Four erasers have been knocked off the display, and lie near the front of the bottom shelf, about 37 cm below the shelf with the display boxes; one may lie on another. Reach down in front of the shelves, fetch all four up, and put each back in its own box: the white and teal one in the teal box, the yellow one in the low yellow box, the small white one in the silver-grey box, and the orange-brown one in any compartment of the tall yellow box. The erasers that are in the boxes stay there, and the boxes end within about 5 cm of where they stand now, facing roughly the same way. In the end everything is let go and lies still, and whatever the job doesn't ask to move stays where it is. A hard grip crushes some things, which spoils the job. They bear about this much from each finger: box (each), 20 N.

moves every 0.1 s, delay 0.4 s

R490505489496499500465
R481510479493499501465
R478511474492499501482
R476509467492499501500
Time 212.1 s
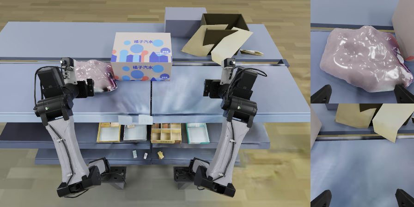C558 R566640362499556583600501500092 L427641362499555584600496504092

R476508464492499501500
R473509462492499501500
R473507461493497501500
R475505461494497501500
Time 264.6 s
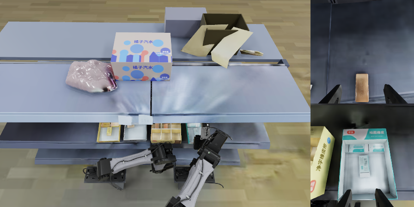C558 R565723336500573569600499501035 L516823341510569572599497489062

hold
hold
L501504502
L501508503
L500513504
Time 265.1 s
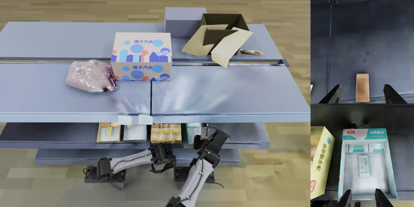C558 R565723336500573569600499501035 L515823341510569572599498489062

L499516504499499500500
L499517503
L500517503
L500516502
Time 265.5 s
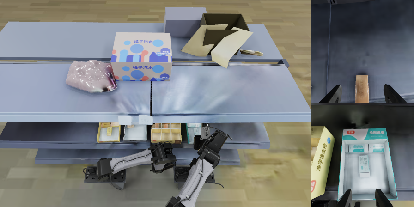C558 R565723336500573569600499501035 L516825342509569572599498489062

L499515501
L499512500
L499511500
L500511499
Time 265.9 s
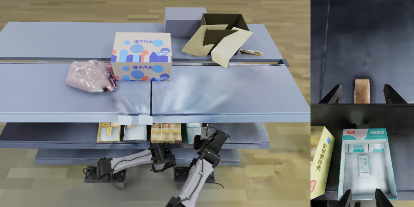C558 R565723336500573569600499501035 L516829344509568573599498490062

L499511499
L499511498
L499510498
L500508498
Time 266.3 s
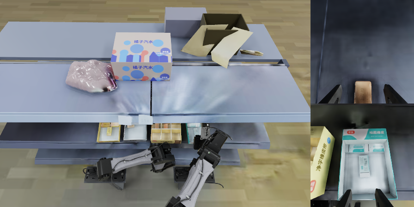C558 R565723336500573569600499501035 L516832345509568573599498490062

L500506498
L499505498
L499504498
L499504497
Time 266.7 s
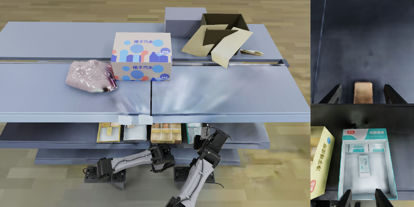C558 R565723336500573569600499501035 L516834345509568573599498490062

L499504497
L499504497
L500503498
L501502498
L502502498
L502501499
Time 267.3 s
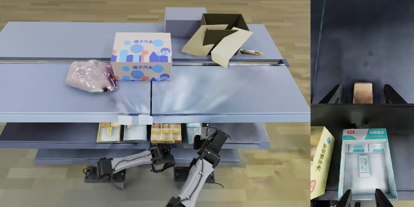C558 R565723336500573569600499501035 L516835345509568573599498490062

hold
hold
hold
hold
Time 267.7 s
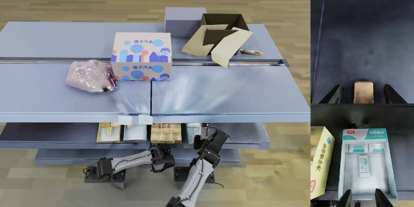C558 R565723336500573569600499501035 L516835344509569572599498489062

L499500500500500500460
L499500500500500500460
L499500500500500500460
L499500500500500500475
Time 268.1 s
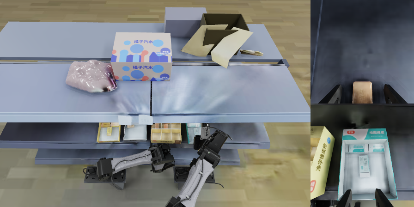C558 R565723336500573569600499501035 L516835344509569572599498489062

L498500500500500500478
L498500500500500500479
L498500500500500500479
L499500500500500500479
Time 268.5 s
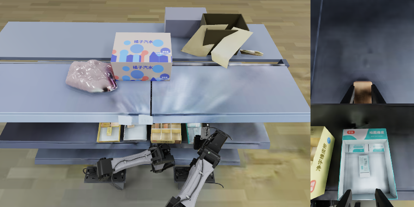C558 R565723336500573569600499501035 L516835344509569572599498489022

L500487496499501500490
L502474491497503500490
L501459482491508501490
L511446477487513500490
L523441475486516496490
L527445473485517494490
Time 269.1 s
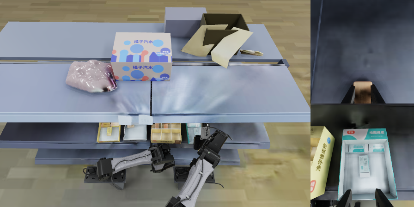C558 R565723336500573569600499501034 L512835343507571570599501489022

L522452467485518494490
L514456461484519496490
L507457455485518498490
L507455452486517497490
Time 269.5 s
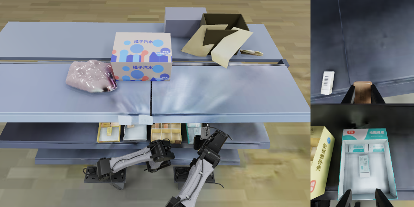C558 R565723336500573569600499501034 L506821335508581558598505479022

L506453450487516498490
L501453450488514501490
L498450453491512503490
L495448456493510505490
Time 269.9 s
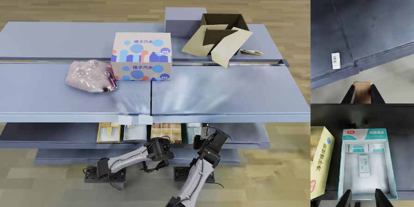C558 R565723336500573569600499501034 L502811324512589544594504465022

L496442467496507505490
L498438478498504505490
L498435493501498503490
L497434503503495503490
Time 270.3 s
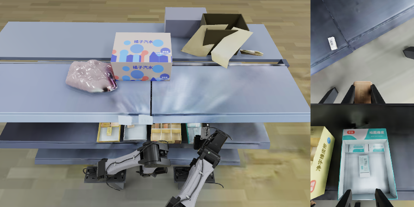C558 R565723336500573569600499501034 L500797310517593532587502450022

L494434509506492503490
L492433513509490503490
L497431517511488501490
L502427520513487499490
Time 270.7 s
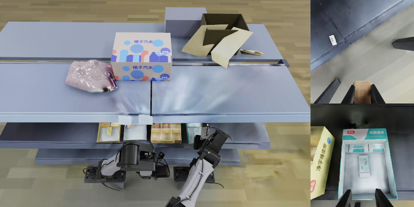C558 R565723336500573569600499501034 L504774304519593530585500447022

L502426523514487497490
L499426526515486497490
L496427531516485496490
L496427536517484495490
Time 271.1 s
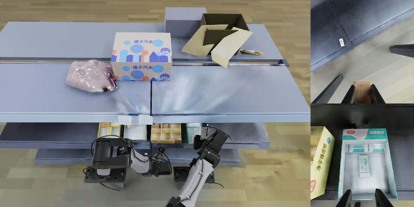C558 R565723336500573569600499501034 L504758307517592535588502453022

L497430543517482493490
L500432547517481491490
L499446549516482491490
L498458546515484492490
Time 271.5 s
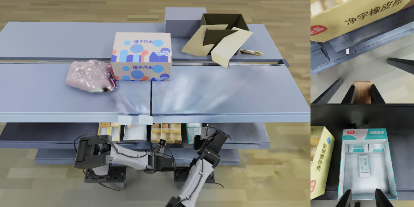C558 R565723336500573569600499501034 L506737314515586549594503466022

L497468541513486493490
L501472529511490494490
L504476524510492494490
L504482522509493495490
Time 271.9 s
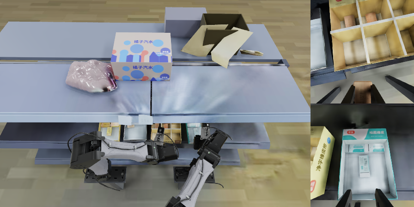C558 R565723336500573569600499501034 L506725327509579560599501483022

L502486522508493496490
L503487521508493496490
L506486518508494494490
L509485517508495494490
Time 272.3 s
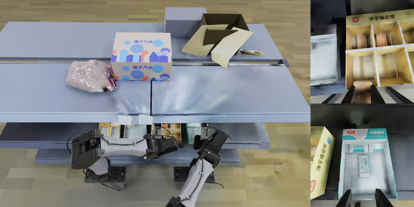C558 R565723336500573569600499501034 L504723334504576565600501492022

L509484517508495493490
L509485517508495494490
L509484517508495493490
L510483514508496493490
